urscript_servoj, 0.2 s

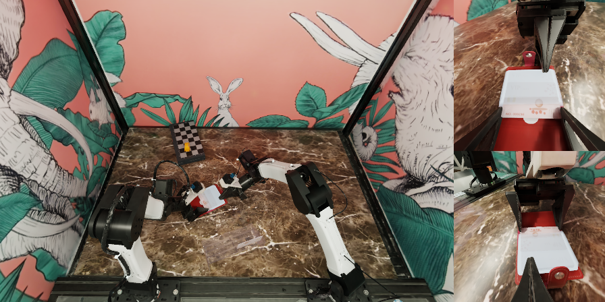R joints 32 142 101 -38 -65 -77, 332 73 25, -39 82 -42, 91 42 -2, 0. L joints -5 101 30 21 45 41, 318 158 16, 39 -74 -55, -89 -46 0, 84. Camera -124 67 878, 64 -1 -77, 0 -100 2
servoj([0.5507, 2.4712, 1.7579, -0.6711, -1.1288, -1.3457]) # right
rq_move(255) # right
servoj([-0.0794, 1.7698, 0.5236, 0.3608, 0.7783, 0.7212]) # left
rq_move(24) # left

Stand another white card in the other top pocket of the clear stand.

servoj([0.5496, 2.4993, 1.7416, -0.6838, -1.0534, -1.3448]) # right
servoj([-0.0157, 1.7325, 0.5074, 0.2915, 0.8117, 0.7848]) # left
rq_move(34) # left
